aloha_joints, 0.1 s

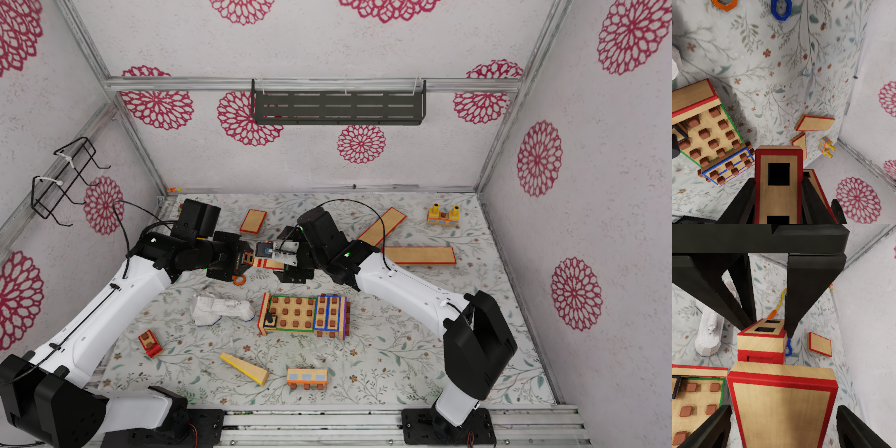R joints 45 97 79 -18 -14 -46, 316 75 231, 39 73 -55, 86 -8 50, 76. L joints -20 78 73 -50 11 -98, 314 152 224, 47 -37 -80, 82 -17 55, 31. Camera -130 -65 890, 63 1 -77, 0 -100 -1
[-0.344, 1.356, 1.268, -0.878, 0.197, -1.708, 0.33, 0.787, 1.686, 1.382, -0.316, -0.244, -0.808, 0.83]

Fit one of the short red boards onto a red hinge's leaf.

[-0.344, 1.356, 1.268, -0.878, 0.197, -1.708, 0.00, 0.774, 1.666, 1.372, -0.326, -0.264, -0.806, 0.85]
